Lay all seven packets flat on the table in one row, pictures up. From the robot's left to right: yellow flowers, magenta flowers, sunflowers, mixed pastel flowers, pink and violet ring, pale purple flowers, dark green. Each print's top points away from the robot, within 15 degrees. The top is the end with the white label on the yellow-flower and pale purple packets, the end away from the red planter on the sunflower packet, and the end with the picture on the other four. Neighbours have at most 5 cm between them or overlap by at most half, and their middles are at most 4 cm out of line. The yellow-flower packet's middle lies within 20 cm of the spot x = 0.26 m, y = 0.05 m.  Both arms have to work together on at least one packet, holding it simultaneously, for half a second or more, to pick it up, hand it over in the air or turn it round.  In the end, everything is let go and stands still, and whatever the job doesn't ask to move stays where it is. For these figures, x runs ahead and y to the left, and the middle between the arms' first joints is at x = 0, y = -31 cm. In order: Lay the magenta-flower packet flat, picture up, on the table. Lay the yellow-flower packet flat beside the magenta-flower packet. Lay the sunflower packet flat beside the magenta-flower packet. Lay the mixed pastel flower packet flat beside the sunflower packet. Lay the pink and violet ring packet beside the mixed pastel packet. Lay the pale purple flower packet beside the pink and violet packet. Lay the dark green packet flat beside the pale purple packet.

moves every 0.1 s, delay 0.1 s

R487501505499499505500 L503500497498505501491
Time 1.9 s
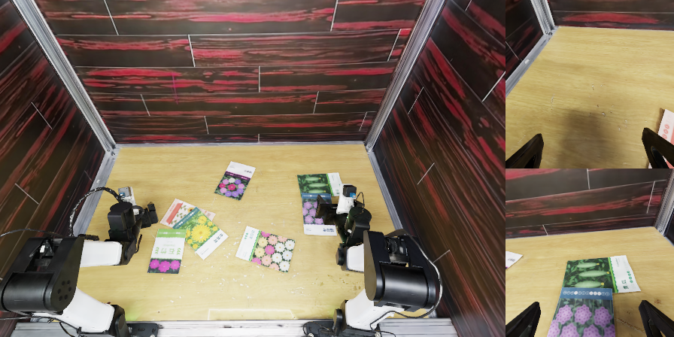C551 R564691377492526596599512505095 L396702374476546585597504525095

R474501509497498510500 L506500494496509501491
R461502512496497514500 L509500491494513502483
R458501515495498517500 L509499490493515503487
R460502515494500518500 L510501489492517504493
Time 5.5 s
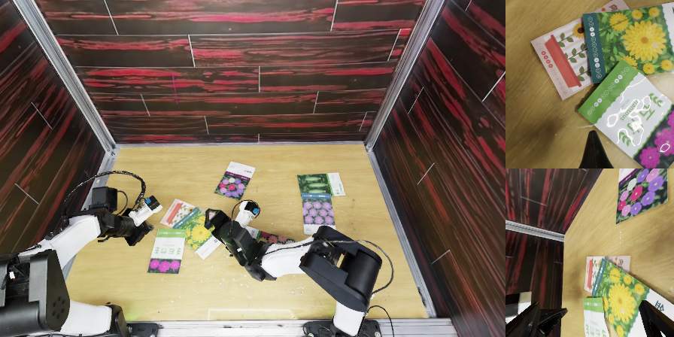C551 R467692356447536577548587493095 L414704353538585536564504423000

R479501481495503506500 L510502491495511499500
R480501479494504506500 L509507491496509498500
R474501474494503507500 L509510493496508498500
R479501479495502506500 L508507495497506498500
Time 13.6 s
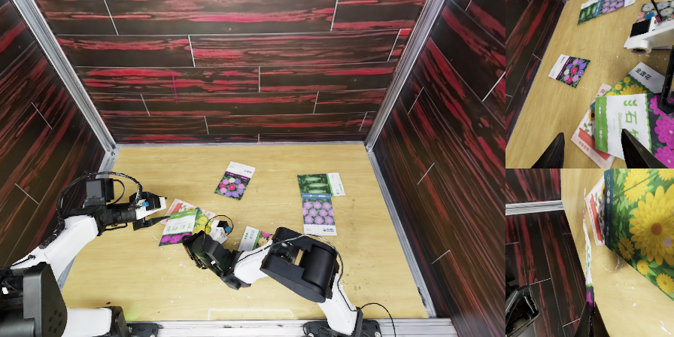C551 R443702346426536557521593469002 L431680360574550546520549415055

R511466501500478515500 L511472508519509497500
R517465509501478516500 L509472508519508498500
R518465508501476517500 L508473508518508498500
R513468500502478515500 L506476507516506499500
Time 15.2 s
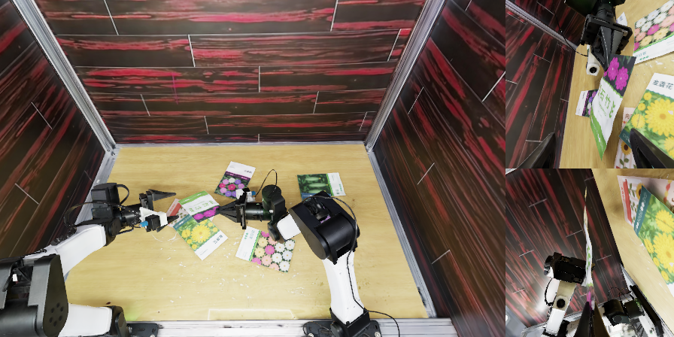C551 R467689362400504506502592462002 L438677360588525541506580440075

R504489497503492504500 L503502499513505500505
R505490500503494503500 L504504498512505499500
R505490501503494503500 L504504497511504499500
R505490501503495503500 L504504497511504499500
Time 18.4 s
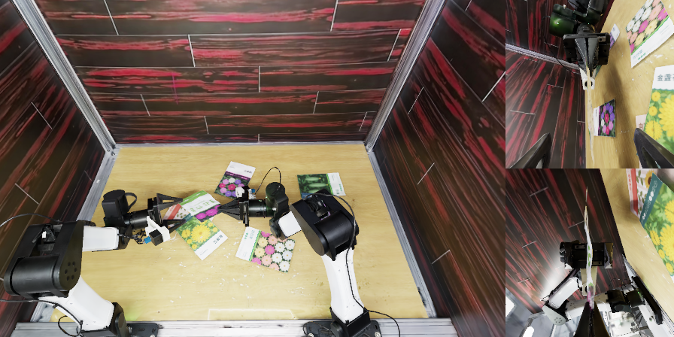C551 R468687362400501500501592461002 L444685359595511528500593463080

R501495499503498501500 L516500511
R501495499503498501500 L512499512502497500500
R501495499503498501500 L509498512502497500500
R501496500503499501500 L507497511502497500500
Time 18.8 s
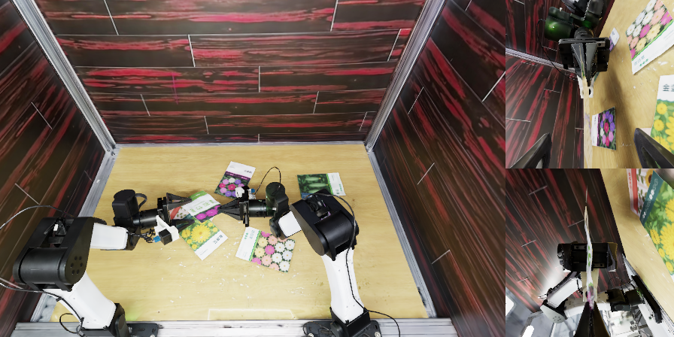C551 R468687361400500499501592462002 L450687360596511527500593462080

R501496500 L504496510502497500500
R501497500 L505496510502498501500
R501497500 L506497511502498501500
R501497500 L507498511
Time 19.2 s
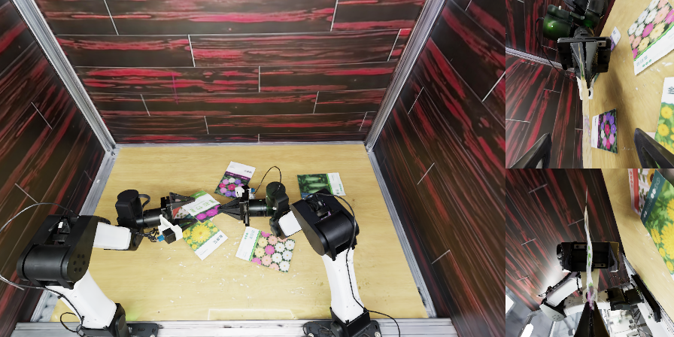C551 R468687361400500498501593462002 L452687360595511527500593462080

R500497500 L505498511
R500497500 L502496510502497500460
R500497500 L500494510503498500460
R500497500 L499494510503498500460
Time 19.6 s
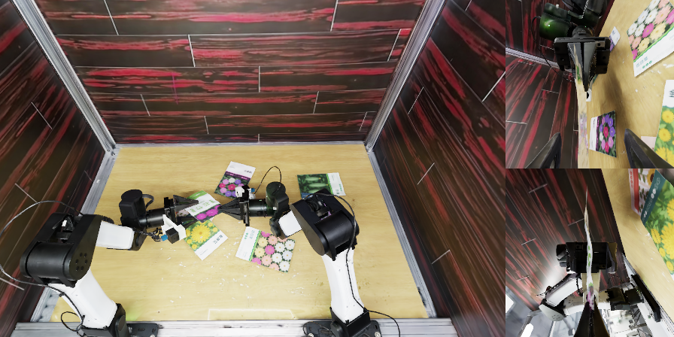C551 R468687361400500498501593462002 L453687361595512528500592461041

R500497500 L499495509503498500460
R500497500 L499495509503498500468
R500497501 L499497508502498500492
R500496501 L499499507
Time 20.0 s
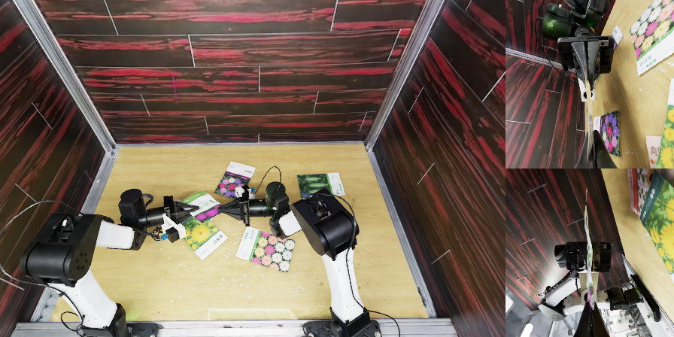C551 R468687361400500498501593462002 L453686361595511528500593463003

R500497500 L499499507
R500497500 L499499507
R500497500 L499499507
R500497500 L499499506
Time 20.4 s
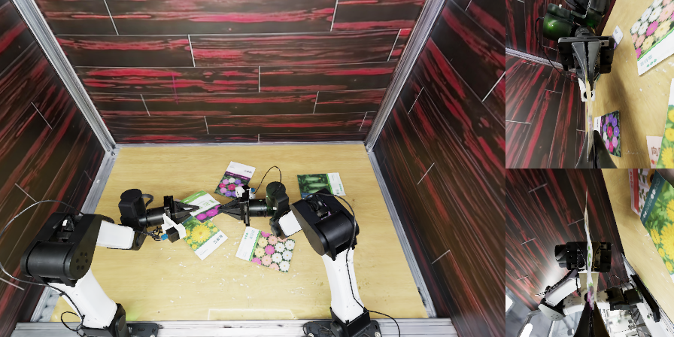C551 R468687361400500498501593463002 L454686362595511528501593463003

R500497500 L499499506
R500497500 L499499505
R500497500 L499499505
R500497500 L499499505
R500498500 L498500505
R500498500 L499500505
R500498500 L498500505
L498500504
R499498499 L498500504
L498500504
L498500504
L498500504
L498500504
L498500504
L499500504
L499501503
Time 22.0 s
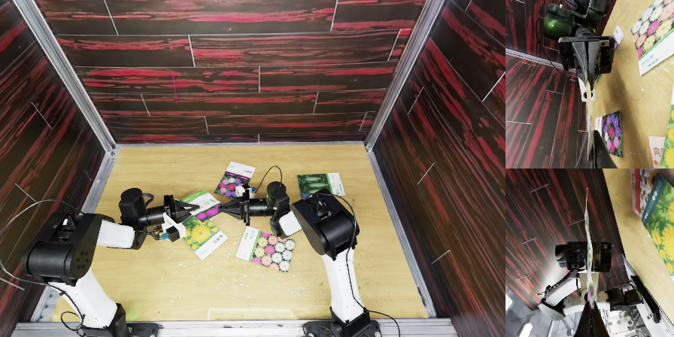C551 R469687362400500499500593464002 L454686362596510528500593464004

L499501503
L499501502
L499501502
L499501502
L499501502
L499501502
L500501502
L500501502
L499501502
R500500500499500500540 L499501502
R500500500499500500540 L499501502
R500500500499500500527
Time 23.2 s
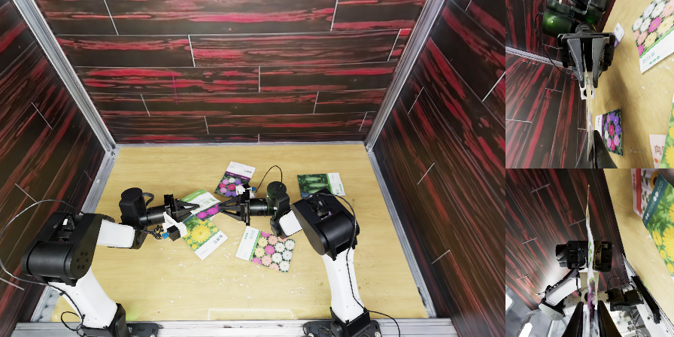C551 R469686362400499499500593464027 L453686363595511530501593464004

R500502500 L501499498
R500504500 L501498497
R500504500 L502498496501503500496
R500504500 L502497496501503499496
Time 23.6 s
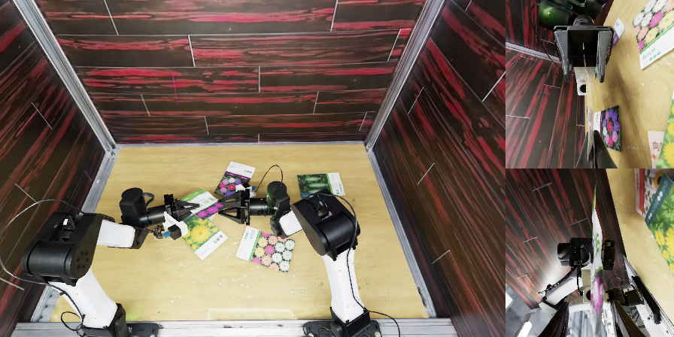C551 R469685362400499499499594465042 L453687364594512532501593462004

R500504500 L502496495502504499496
R515504500 L502496495502504499496
R529504500 L502496495502504499496
R541504499 L502496495502504499496
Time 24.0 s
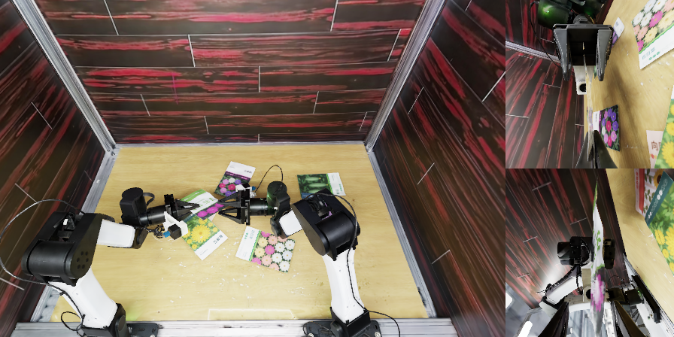C551 R471686362400499499500593464042 L453687364594513532501592462004

R548503498 L502496495502504499496
R534502495 L502496494503504499496
R515504489501500496509 L500495493498502499496
R500507485503503493509 L498495492492500499496
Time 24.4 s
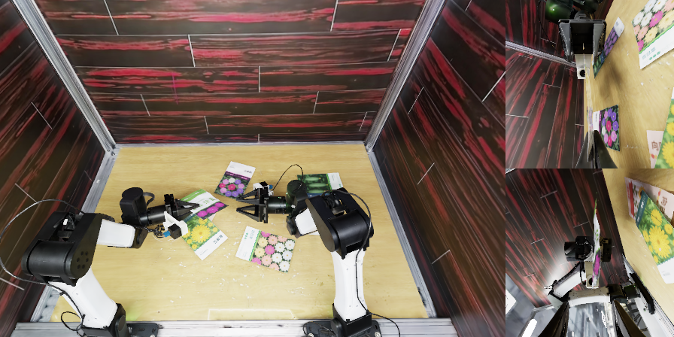C551 R484685364400499502499593465046 L453687364594513532500592461004

R491512480505508489519 L495494490485496499496
R487519482506513485515 L493491489481493500496
R487527485506517482522 L491492488477491500496
R489531489507520480515 L489498487473490501496
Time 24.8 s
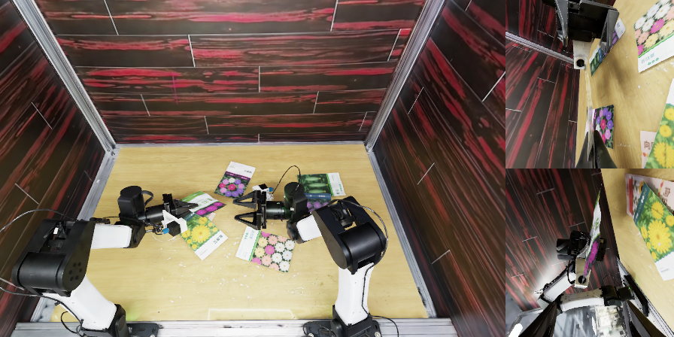C551 R480684356401508508505596473072 L452684363592518535503586449004

R491533491507522479521 L488503486470489501496
R493534492507523478514 L488503487470488501496
R494533492508523478510 L488499488471488502496
R496531494508524478500 L489496490472488502496
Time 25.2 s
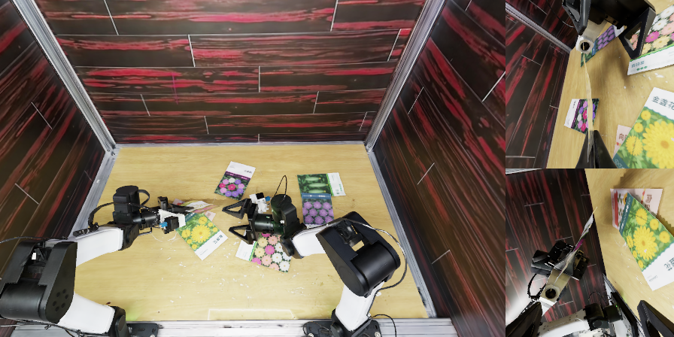C551 R475687351405520523515597479093 L449684360588529539507571430004

R501536498507521481500 L488495490473487503496
R506540502505517485500 L488496488473486503496
R511541506502513489500 L488496486473486504496
R510539506501509492500 L489496486473486504496
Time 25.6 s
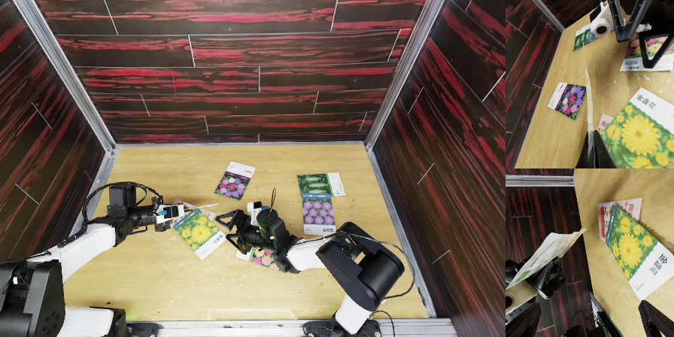C551 R473694349414531540526595483095 L445682358579545542516550415004

R507529503501505494500 L490496486474485504496
R505519501501503496500 L489498485474485505496
R503513499501502497500 L490499483475485506496
R503514498500501496500 L490499484477485507496
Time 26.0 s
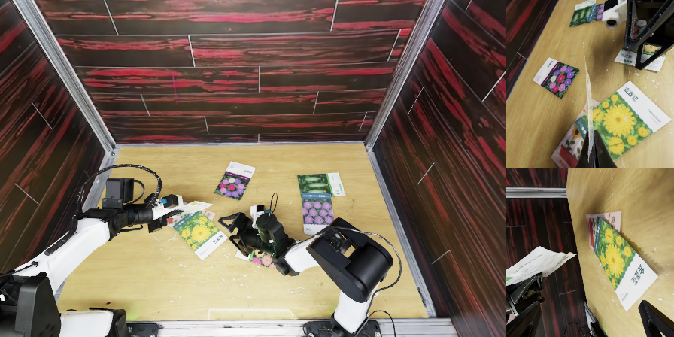C551 R474698350416532544527595482095 L441682356569560540528529409004

R504515498500501496500 L490500484478484508496
R504516497499501495500 L490501484479484508496
R504516497499501495500 L489501484480483509496
R504517497499501495500 L488502485481482510496
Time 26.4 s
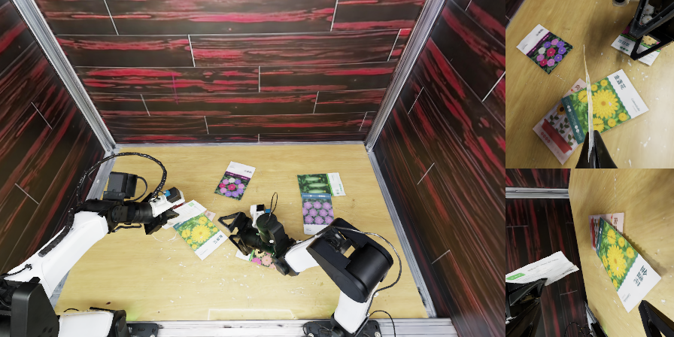C551 R474698351416532544527595483095 L438682353556575536541513410004

R504517497499501496500 L488502485481482511496
R504516497499501496500 L487502486482481512496
R503516497499501496500 L487503486483481513496
R504517496499501495500 L486504486483481515496
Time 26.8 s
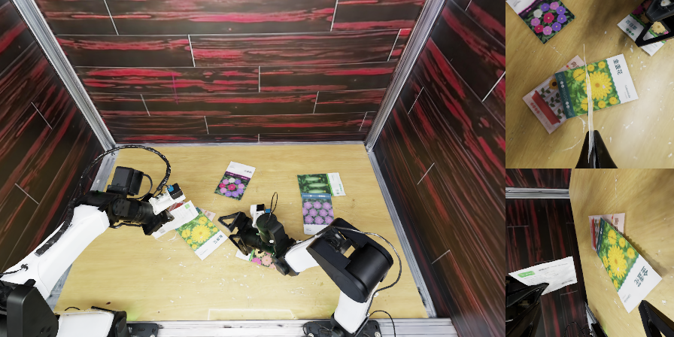C551 R474697351416531544527595483095 L435683350539587530555504417004

R504517497499501495500 L485502485485480516496
R504517496498501495500 L484500486486480517496
R504517496498501495500 L483499485488480518496
R504517496498501495500 L482498485490480519496
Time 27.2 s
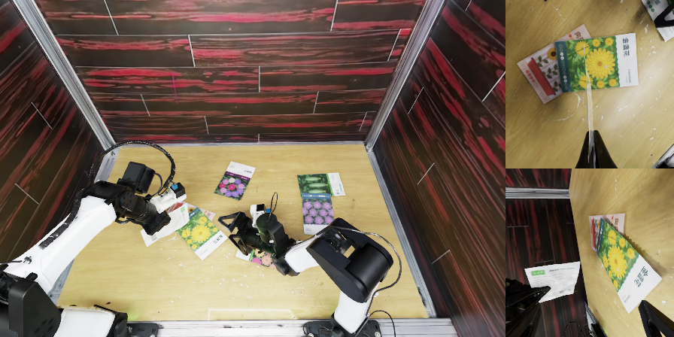C551 R474697351416531544527595483095 L431683347518596522568504427004

R504517496498501495500 L482498485492481519496
R504517496498501495500 L483498486494483518496
R504517496498501495500 L485497489495485516496
R504517497498501496500 L486498490497487514496
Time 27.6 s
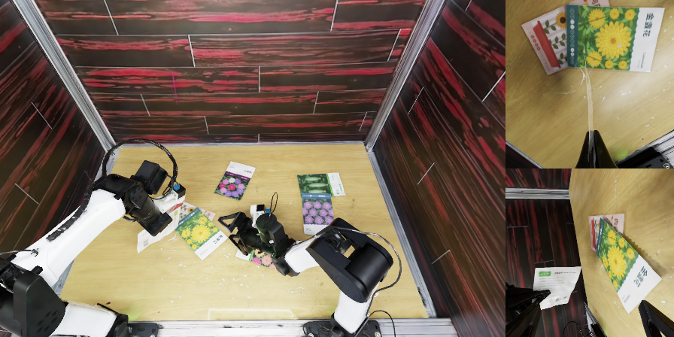C551 R474698350416532545527595483095 L427682344497599516577513438004

R503515498498500496500 L487498491498489514496
R502509499 L488499490499489514496
R501504500 L490498492499491512496
R501502500 L492498495500494508496
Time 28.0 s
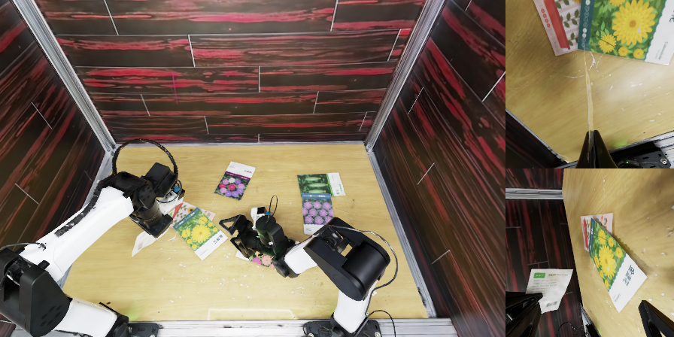C551 R475701350417535544530594482095 L425683342484598514580521444004

R500502500 L494497497500496504496
R500502500 L497497498501498502496
L499497498
L499498498
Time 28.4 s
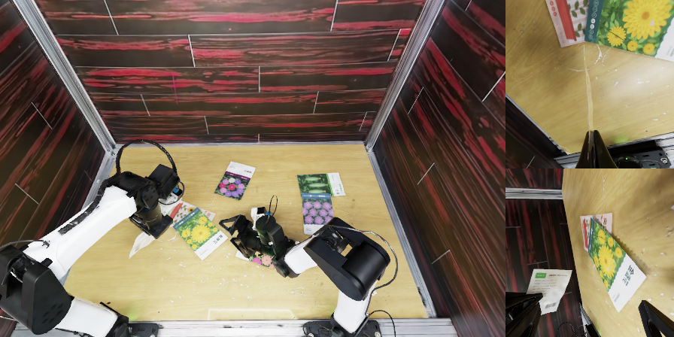C551 R475701350417535544530594482095 L423682341478597513581526448004

L500498498
L500498498
L500498498
L500498498
L501498498
L501498498
L500498498
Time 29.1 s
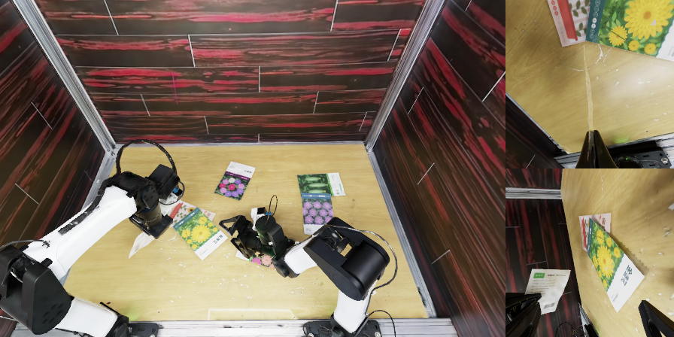C551 R475702350418536544531593482095 L423682341478597513581526448004

L500498498
L500498499
L497501497502499504496
L494504495504498508496
L490508492507497514496
